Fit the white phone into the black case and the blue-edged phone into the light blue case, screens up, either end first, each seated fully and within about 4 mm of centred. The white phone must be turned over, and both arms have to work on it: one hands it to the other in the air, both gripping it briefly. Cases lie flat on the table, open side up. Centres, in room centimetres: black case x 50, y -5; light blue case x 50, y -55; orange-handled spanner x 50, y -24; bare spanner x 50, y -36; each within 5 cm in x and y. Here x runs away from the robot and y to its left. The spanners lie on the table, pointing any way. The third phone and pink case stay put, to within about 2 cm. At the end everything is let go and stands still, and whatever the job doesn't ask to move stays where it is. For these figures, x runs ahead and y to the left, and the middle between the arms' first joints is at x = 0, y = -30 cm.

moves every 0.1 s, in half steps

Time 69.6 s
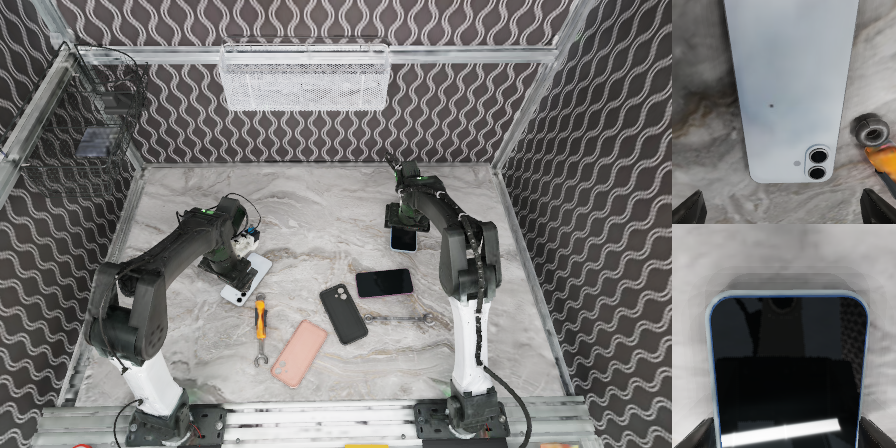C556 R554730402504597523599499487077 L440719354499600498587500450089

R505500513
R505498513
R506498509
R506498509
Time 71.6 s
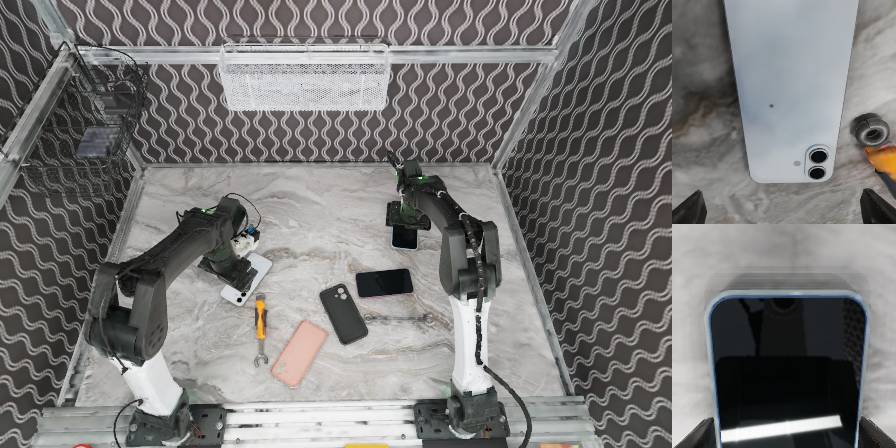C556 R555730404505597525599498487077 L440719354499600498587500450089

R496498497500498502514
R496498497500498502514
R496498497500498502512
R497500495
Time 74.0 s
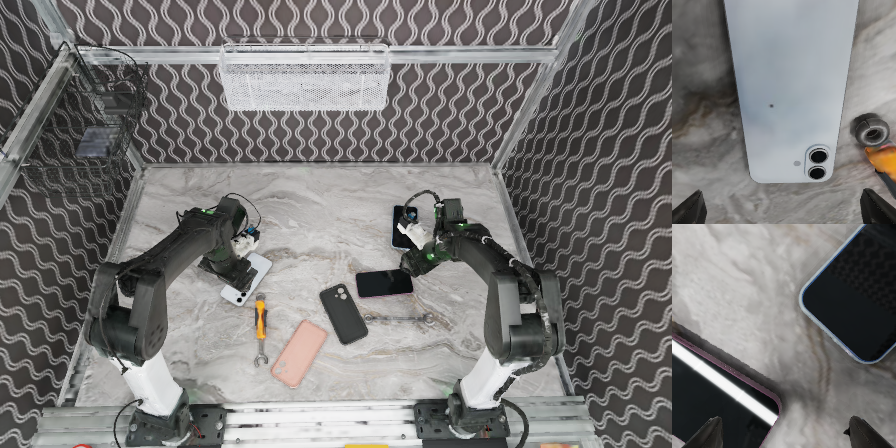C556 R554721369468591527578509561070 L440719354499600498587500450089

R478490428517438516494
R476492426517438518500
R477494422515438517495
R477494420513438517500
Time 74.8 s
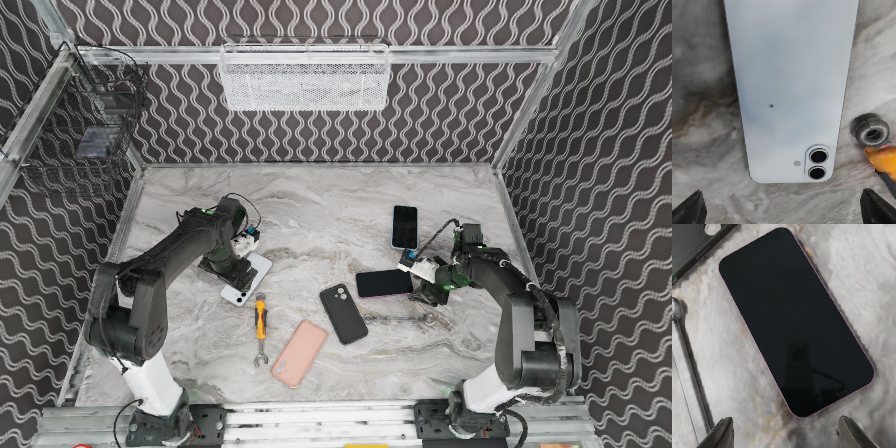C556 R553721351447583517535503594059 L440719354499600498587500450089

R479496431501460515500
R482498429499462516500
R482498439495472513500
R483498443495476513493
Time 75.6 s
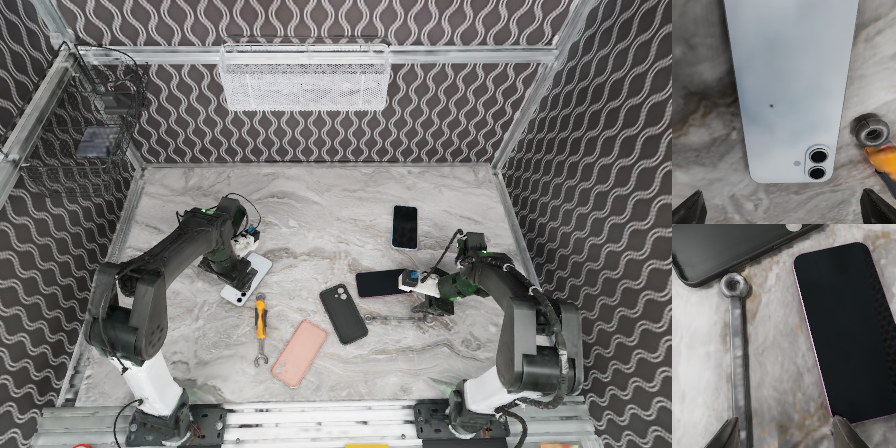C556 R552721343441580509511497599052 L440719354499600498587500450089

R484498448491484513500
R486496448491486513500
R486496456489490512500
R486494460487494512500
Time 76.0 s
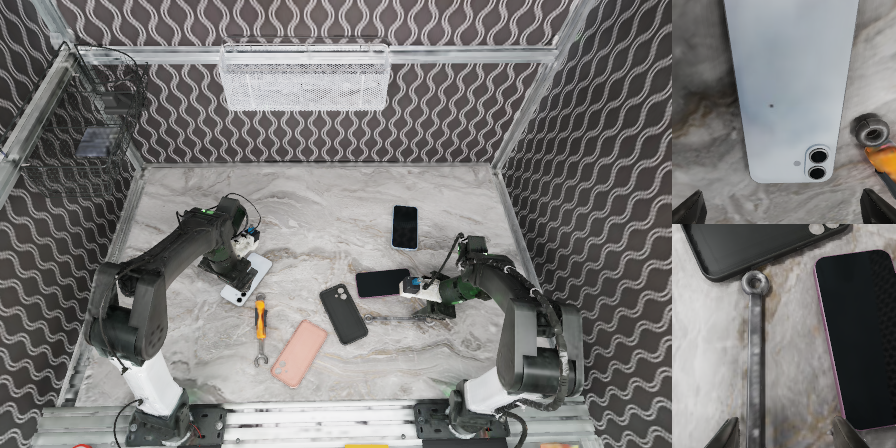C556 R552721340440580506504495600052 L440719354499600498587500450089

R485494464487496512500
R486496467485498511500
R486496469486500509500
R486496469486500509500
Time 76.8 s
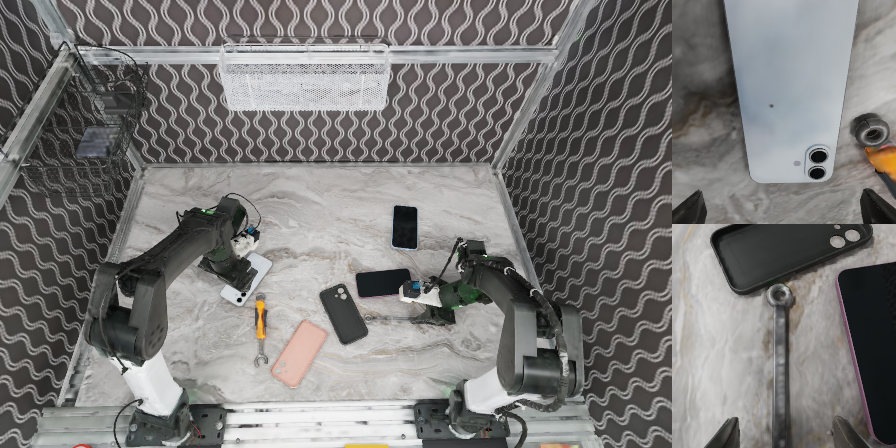C556 R550720335436577501502501600052 L440719354499600498587500450089

hold
hold
hold
hold
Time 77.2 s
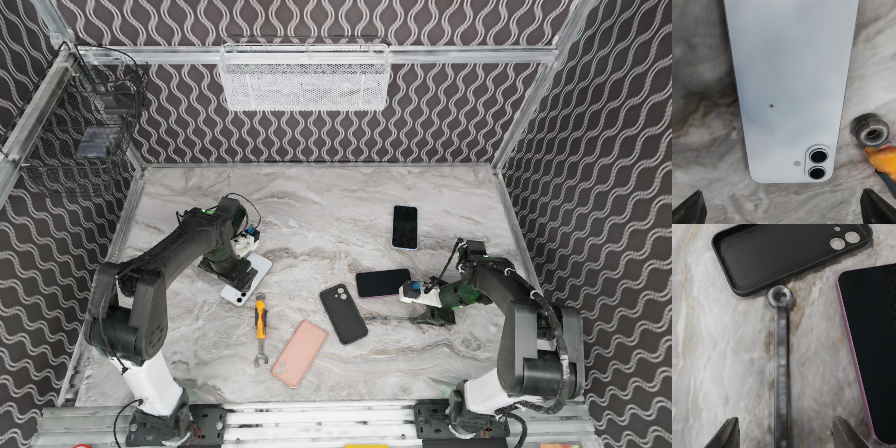C556 R550720335436577501503501600052 L440719354499600498587500450089

R490516500
R480528500
R475534501
R482526509
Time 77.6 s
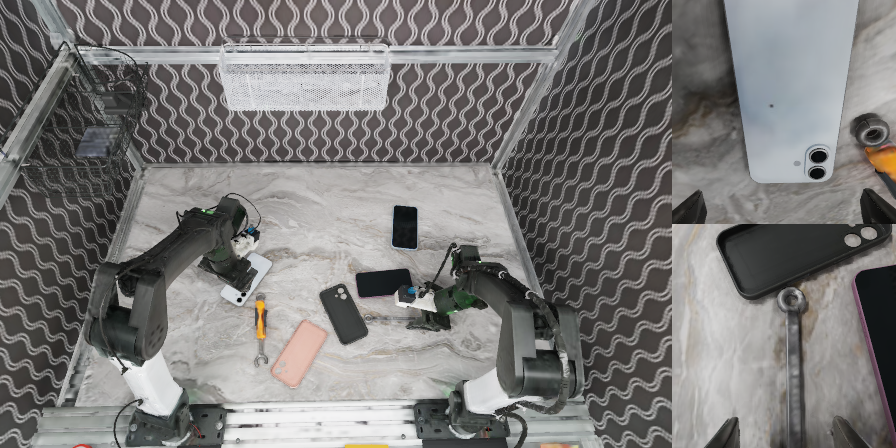C556 R547723333436577499503503600052 L440719354499600498587500450089

R491524516
R494526517
R493528513
R494528509
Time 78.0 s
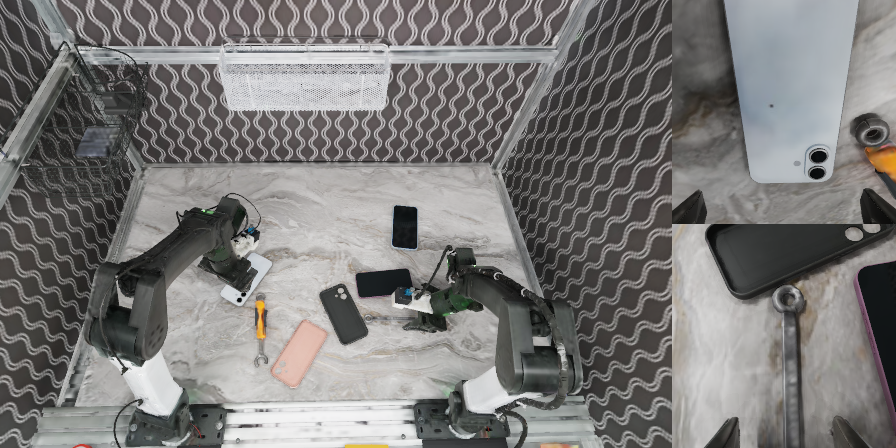C556 R546726333436577500504503600052 L440719354499600498587500450089

R496524511
R498524512
R498524512
R498520510
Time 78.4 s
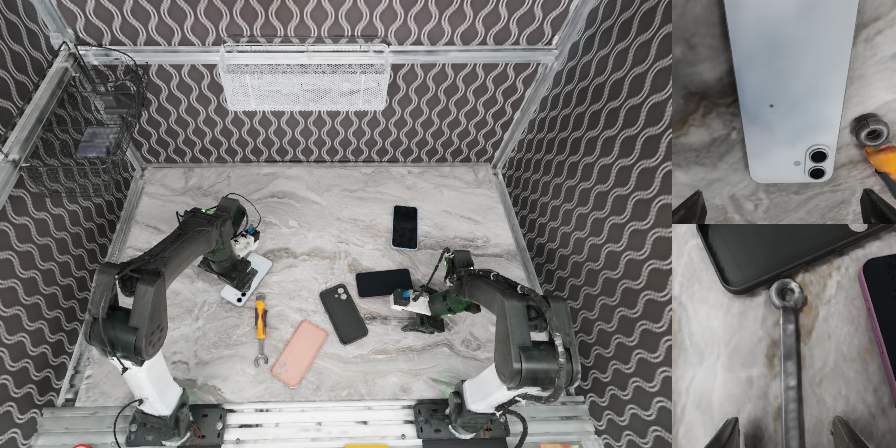C556 R546729334436577501504502600052 L440719354499600498587500450089

R498514510
R498510510
R498508508
R499508506
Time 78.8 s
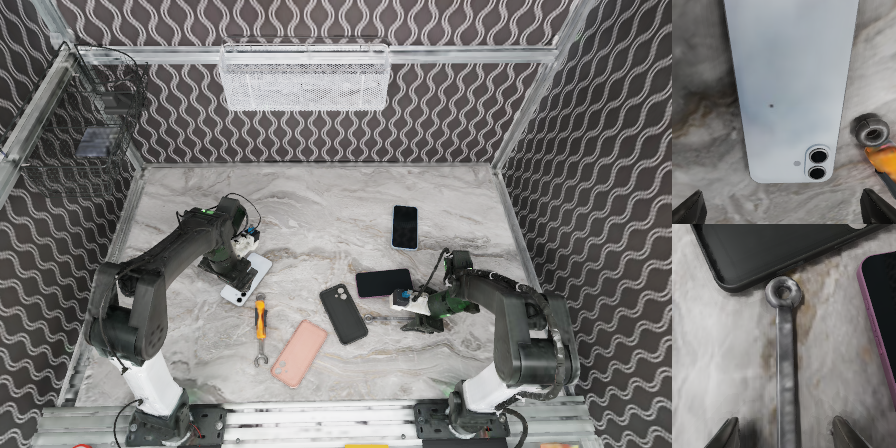C556 R546730334436577502504501600052 L440719354499600498587500450089

R499506504
R499504504
hold
hold
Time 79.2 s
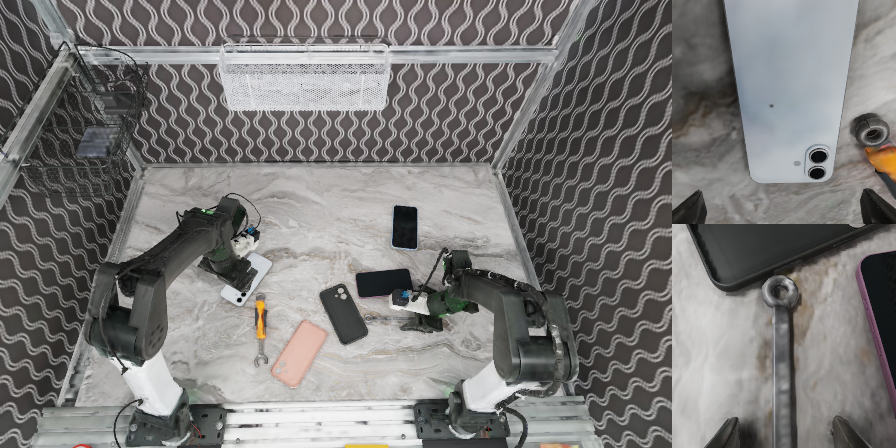C556 R545730335436577502504501600052 L440719354499600498587500450089

hold
hold
R502500498498500500460
R502500498498500500460
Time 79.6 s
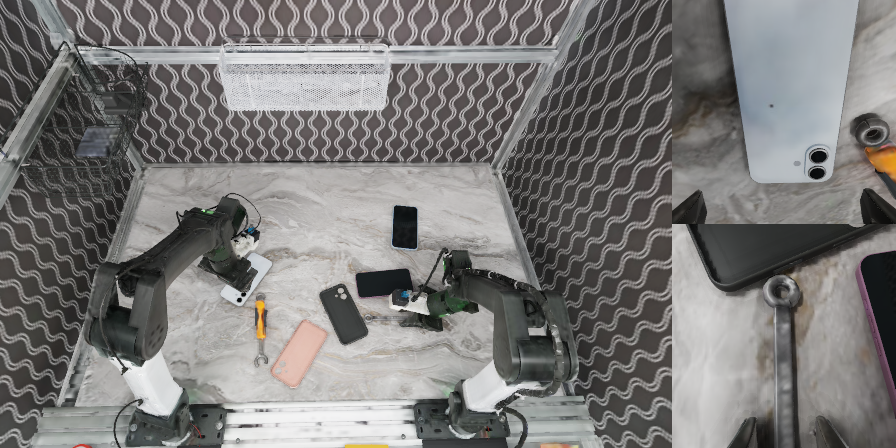C556 R545730335436577502504501600031 L440719354499600498587500450089

R502500500500500500474
R500500500500498500479
R500500500500498500479
R500500500500498500479
R502484500
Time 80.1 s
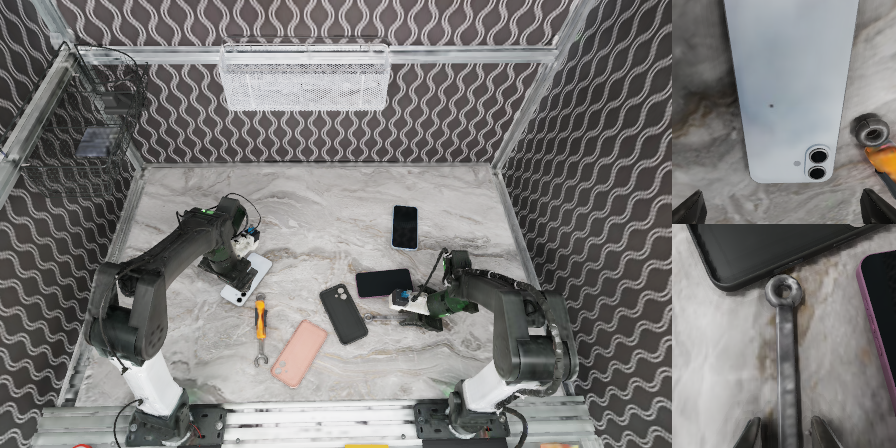C556 R545730335436577501504501600029 L440719354499600498587500450089

R500468500
R497442505500502500490
R495418513504504501490
R483424535506520499490
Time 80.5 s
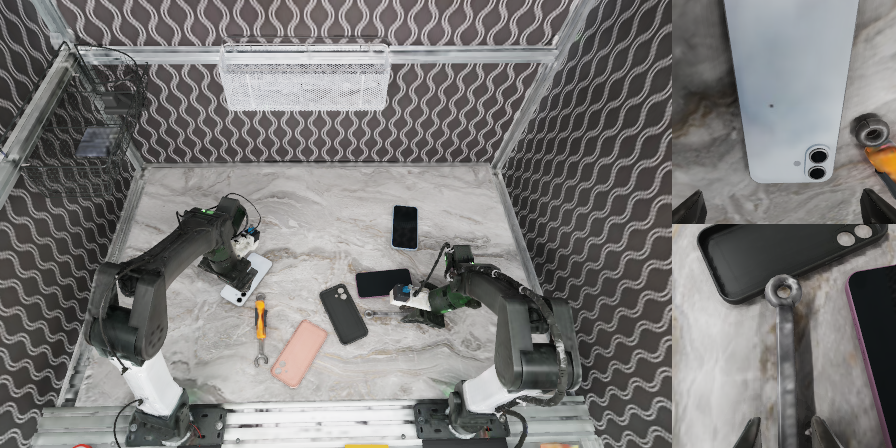C556 R545724336436577502505501600029 L440719354499600498587500450089

R468442549502534500490
R458470559498546500490
R458482577500556500490
R461484594504562499490
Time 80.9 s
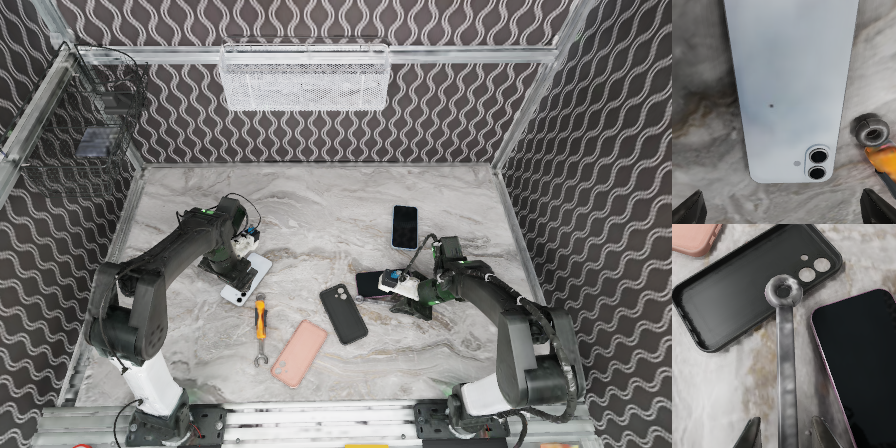C556 R538720341438578509521506598029 L440719354499600498587500450089

R463482601508566500490
R463484603511566498490
R464484605511568498490
R464484609510568500490
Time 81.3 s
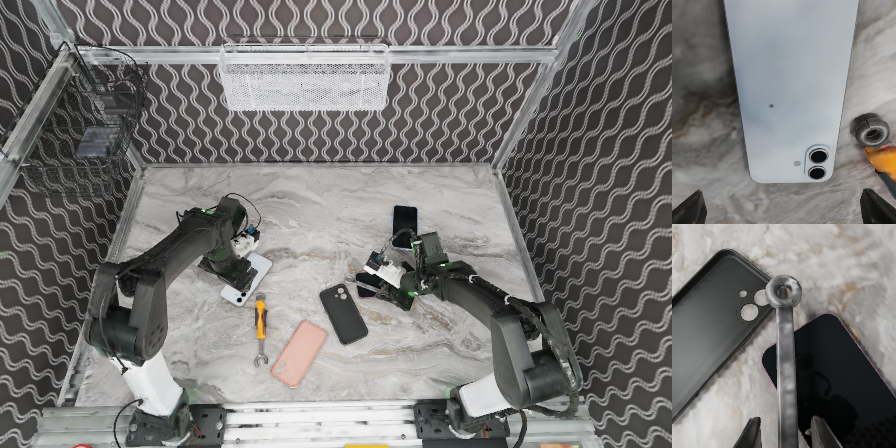C556 R531722350445581522546507589029 L440719354499600498587500450089

R463478615514570501490
R460466627520570502490
R457456632524568503490
R459452632526568503490
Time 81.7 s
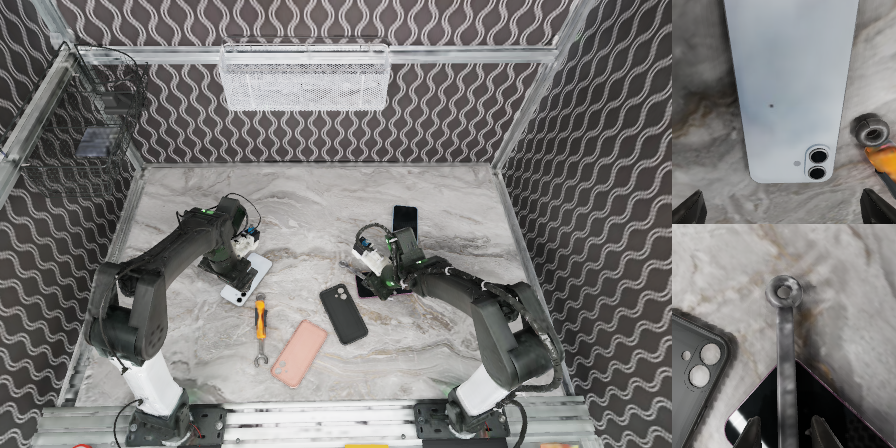C556 R524725360457584533568506573029 L440719354499600498587500450089

R460452629525570505490
R461450625525570505490
R459450622525570505490
R459448622525568505490
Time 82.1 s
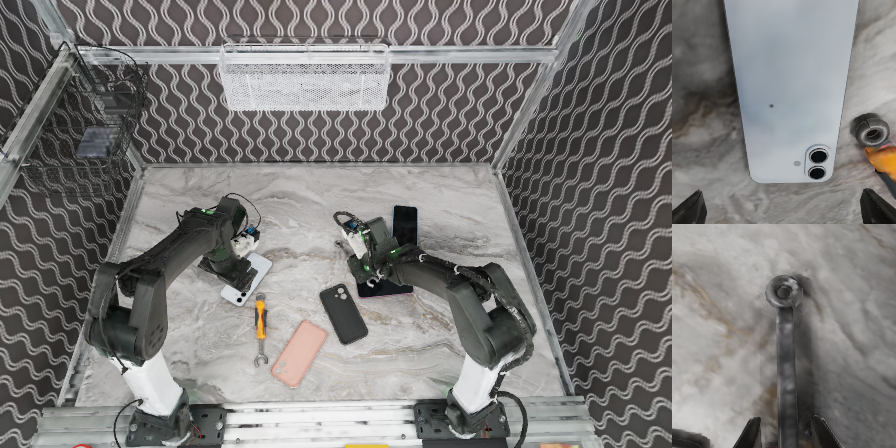C556 R517725373471584545585502552029 L440719354499600498587500450088

R460448618524568505490
R463452611522568504490
R468456606520570504490
R470458600520570502490
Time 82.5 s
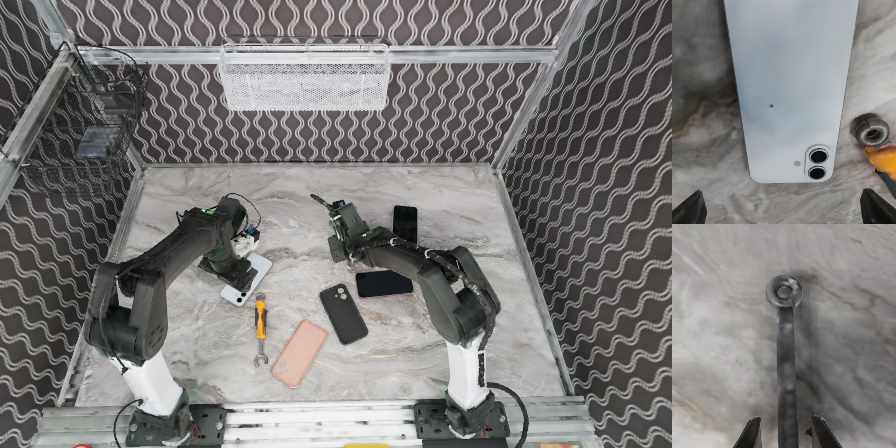C556 R508724386485583553596500527029 L440719354499600498587500450088

R472458596518570502490
R473462593518568502490 L499520494
R479466585518564502490 L500538490
R494470562516552499490 L498538487
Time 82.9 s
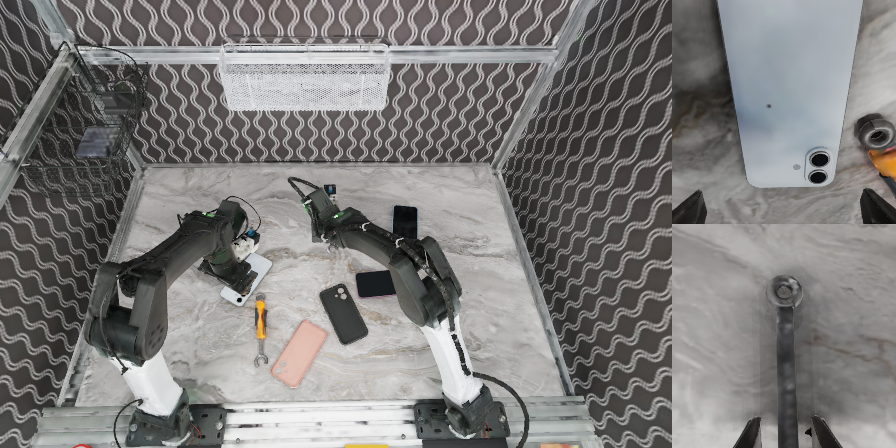C556 R501724398500582557600499501029 L440722353499600497587499450088

R506486542515540499490 L501534494
R512494531515530497490 L503528505
R505496534516524499490 L503528505
R499492536520520500490 L502530500
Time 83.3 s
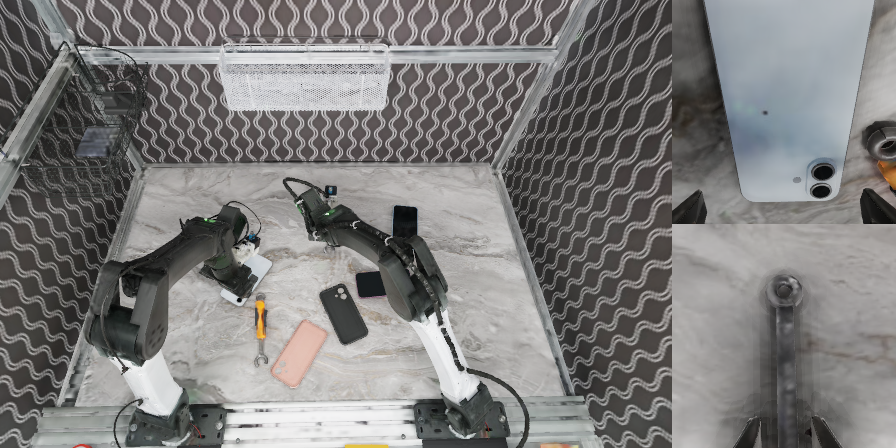C556 R501729400509583555599496489029 L440725352500600499587500450088

R495486536520518502490 L502528498
R498490532518516502490 L502524498
R498490530516512501490 L502520498
R501492525514510501490 L500520498
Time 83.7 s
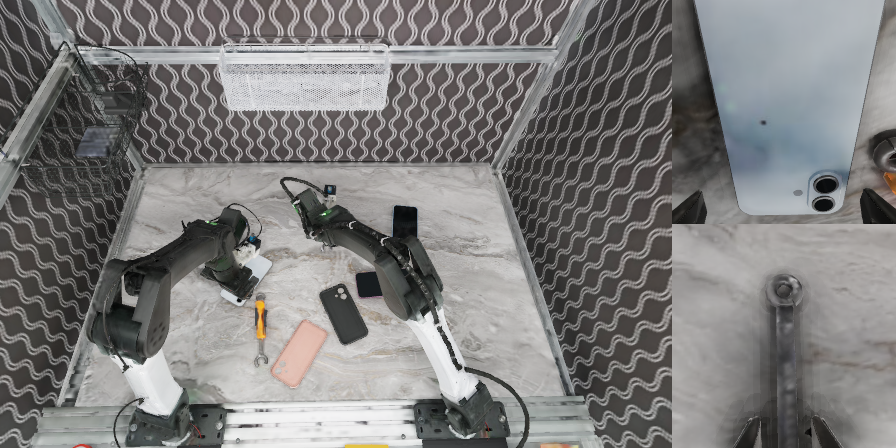C556 R501729402511581557599497486029 L440727353500600499587500450088

R502498523514508501490 L501522496
R502504521512508500490 L501524496
R502506521512508500490 L501522496
R502504519510506500490 L501518496
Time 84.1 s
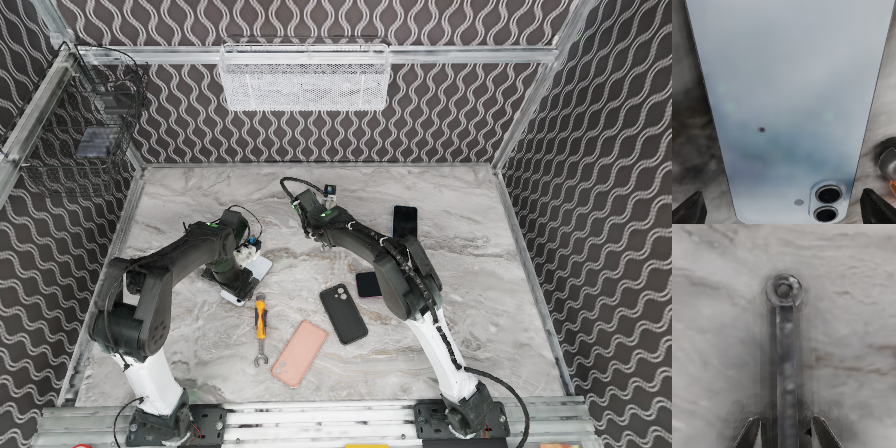C556 R500730403511580558599498484029 L440729353500600499587500450088

R503502515510506500490 L501514496
R504502513508506500490 L501512496
R504502513508506500490 L501512494
R504502513508506500490 L501510494
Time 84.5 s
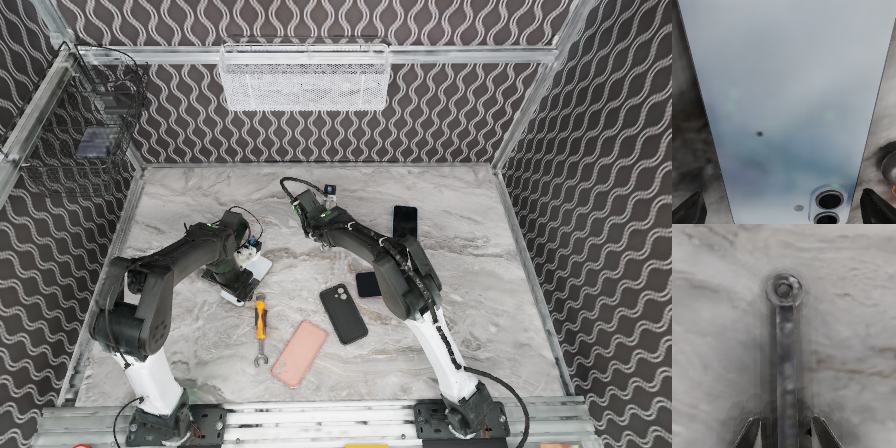C556 R500730403511580559599498484029 L440730352500600499587500450088

R504502511508504500490 L501506496
R502500509506504499490
R503498505
R502498502
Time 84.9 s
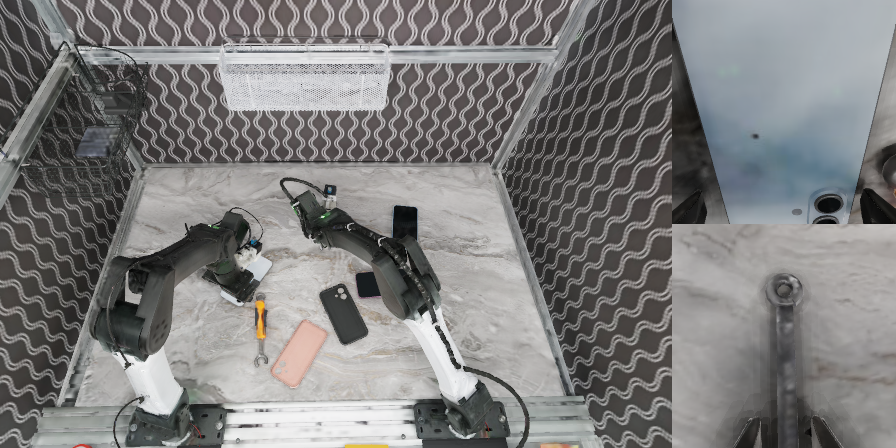C556 R500731404512578561598498482029 L440731352499600499586500450088

R502496500
R502496500
R502496500
R502496500
R502496500
R502496500
R502498500
R502498500
hold
R502498500500500498514 L500500500500498500469
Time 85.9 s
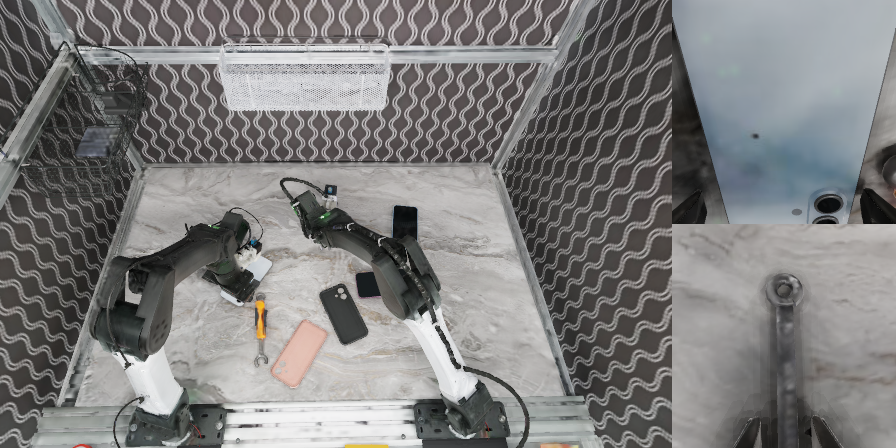C556 R501730404513578561598498482029 L440731352500600498587500450081

R502498500500500498508 L500500500500498500469
R500498500500500500506 L498500500500498500484
L498500500500498500488
L498500500500498500488
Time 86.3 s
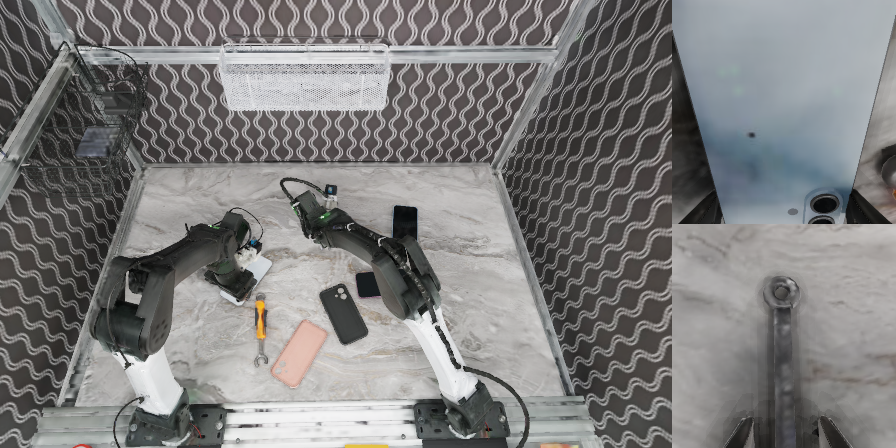C556 R501730404514578561598498481037 L440731352500600498587500451071

L498500500500500500488
hold
R498486500 L500484500
R498474502 L500470500
R496454501 L504442501499498496490
R496434499 L508416502499498494490
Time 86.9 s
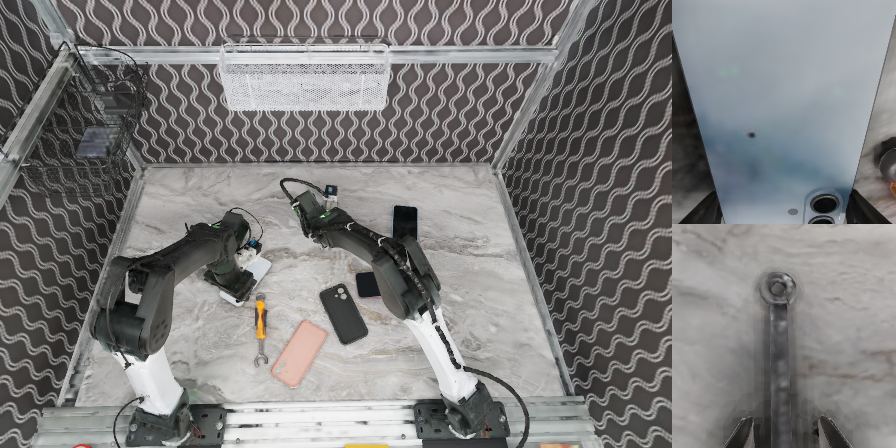C556 R502730404515579560598496481037 L440729351499600496587499451071

R496418491499494516500 L528408504498494479490
R498406481500490529500 L545408507501492465490
R497404465499486545508 L560420504499488453490
R495404462501484555508 L566430499496488448490
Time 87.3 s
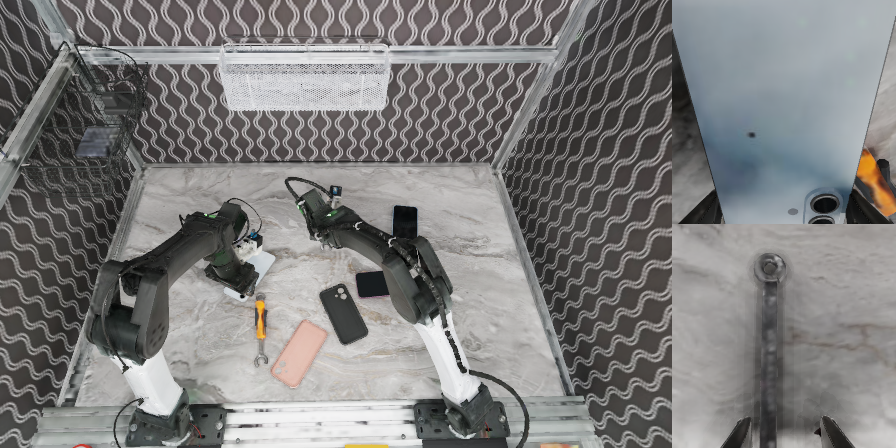C556 R504725397507583555599502485041 L445722350511599492588486455071

R490412469503482564509 L569434500495486444490
R483422472505482568505 L575432505495486442490
R477428471504480570508 L578430508498486440490
R471424470504478572506 L580428510498486438490
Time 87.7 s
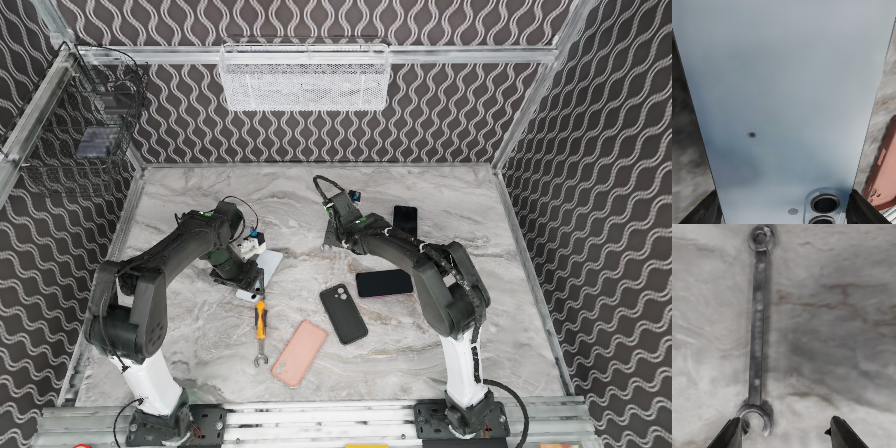C556 R508721388484585550596525488051 L454719348533593486586464463071

R469418469506478573508 L580426510499486436490
R469412469508478573505 L580426510499484436490
R470410467508478573507 L580426508499484434490
R472410468508478573505 L580428506499486434490
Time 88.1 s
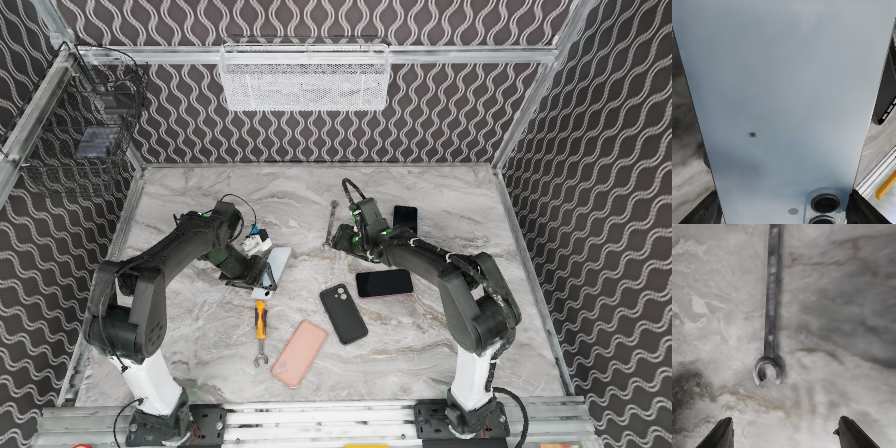C556 R509717381459579546586550491060 L463715347555582484578443474071

R472410466508476573508 L581426504499486433490
R475408464508476573505 L580422506499486433490
R475406460508474573507 L582418508502486431490
R476404458510474573505 L582414510502486429490
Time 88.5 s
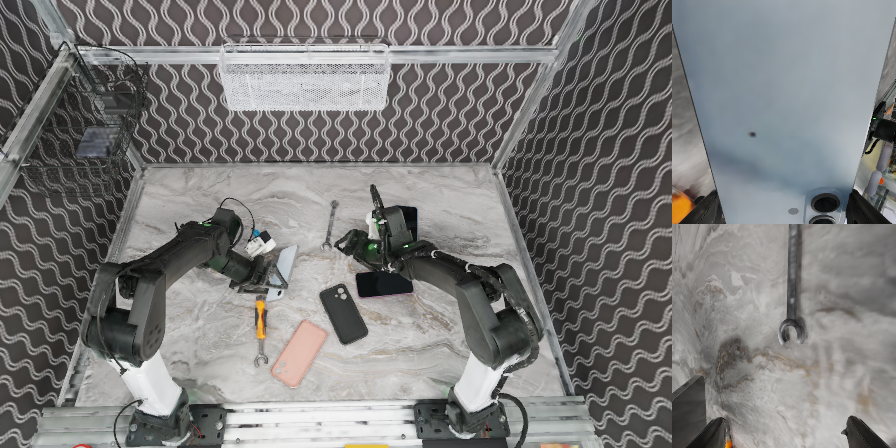C556 R511714373437566540569572491069 L471712346573566486565425487071

R478402457512474574508 L584412509504488429490
R480400455512474572506 L584408511504488427490
R483398454512472572508 L583404513506490428490
R485394452514472572505 L580398516509490426490
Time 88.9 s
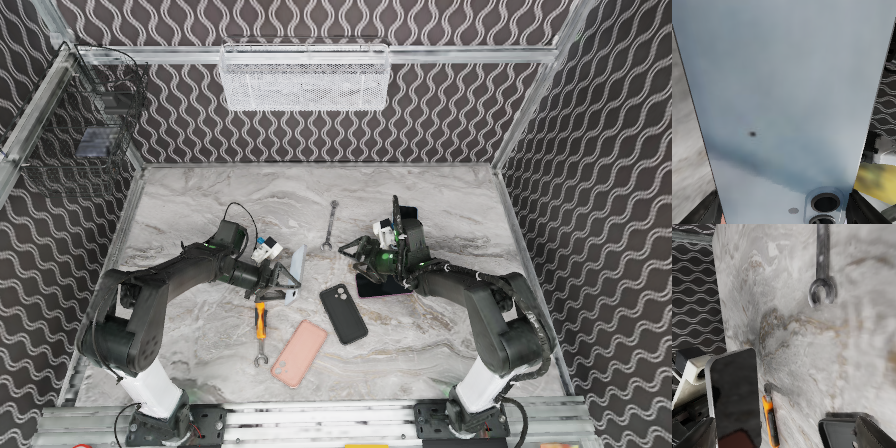C556 R511710366418547534546588489079 L481711344588547491547412500071

R487396454515472568507 L576394519512492429490
R486400456516474560505 L567390520516496432490
R487402465520476553500 L559386522521498439490
R489416475521480539500 L545392519524502450490
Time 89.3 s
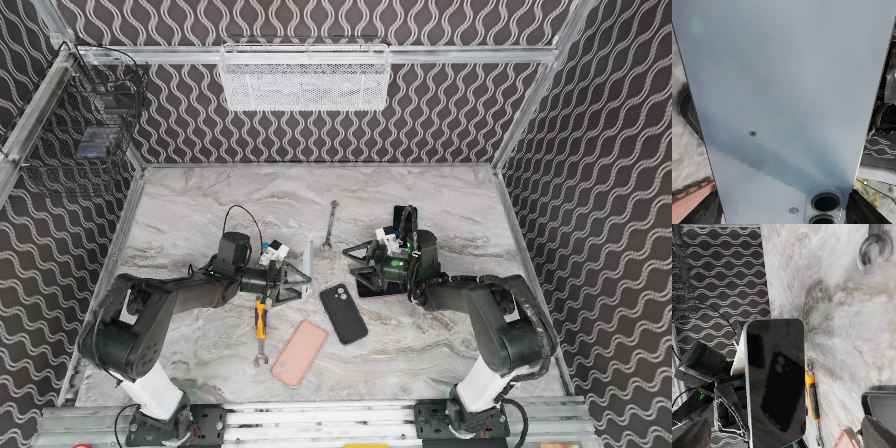C556 R511705361408527529525596489084 L488707345596529498529405509071

R486430479518482532505 L538406512525506456490
R483444482515484527505 L533420507522506462490
R484454480513484525500 L528430502521506466490
R482458478511484525500 L527432499523506468490
